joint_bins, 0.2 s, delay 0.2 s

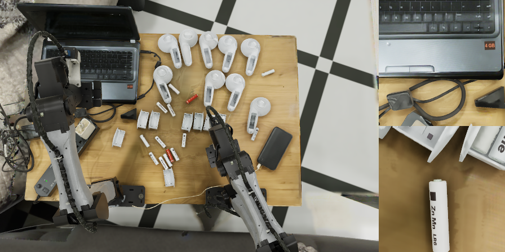R joints 23 46 28 -53 2 4, 157 -140 59, 31 10 -94, 31 -95 0, 25. L joints 13 77 99 -84 5 12, 277 248 306, 48 2 -88, -1 -100 -2, 93. Camera -17 -50 1263, 20 1 -98, 2 -100 0

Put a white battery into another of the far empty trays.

123 135 119 146 123 119 71 128 128 128 128 128 128 255
